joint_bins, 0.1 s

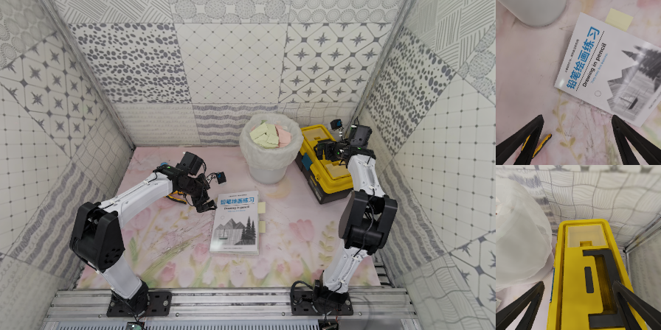R joints -16 108 94 -26 -25 -19, 527 -391 224, 78 20 -59, 23 -97 -2, 94. L joints -24 100 79 -47 14 41, 344 87 131, 20 -41 -89, -93 -36 -4, 94. Camera -113 -58 887, 63 0 -77, -1 -100 0

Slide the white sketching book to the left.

128 127 127 129 128 129 253 125 135 140 117 129 134 255
